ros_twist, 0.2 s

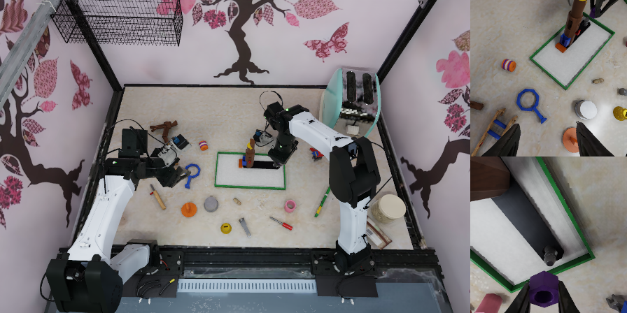R 340 -123 64, -6 -1 -100, 82 -57 -4, 27. L 258 206 177, 41 -53 -74, -77 -63 2, 58. Camera -120 42 918, 49 0 -87, 0 -100 0

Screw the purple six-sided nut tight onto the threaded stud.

right_twist: {linear: {x: 0.000, y: 0.002, z: -0.028}, angular: {x: 0.02, y: 0.00, z: 0.00}}
right_gripper: {position: 0.000}
left_twist: {linear: {x: 0.000, y: 0.000, z: 0.000}, angular: {x: 0.00, y: 0.00, z: 0.00}}
left_gripper: {position: 0.058}
